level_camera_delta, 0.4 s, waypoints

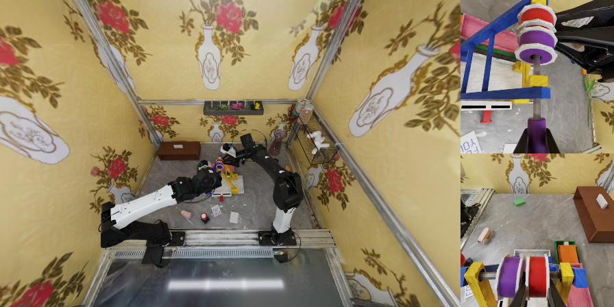R -45 636 483, -90 44 -2, -2 1 100, 20. L -64 637 366, 42 65 63, 82 -57 4, 15. Camera 893, 0 76 65, 100 1 0

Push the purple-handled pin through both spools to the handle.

R500500500500501499480 L503499513500501500485
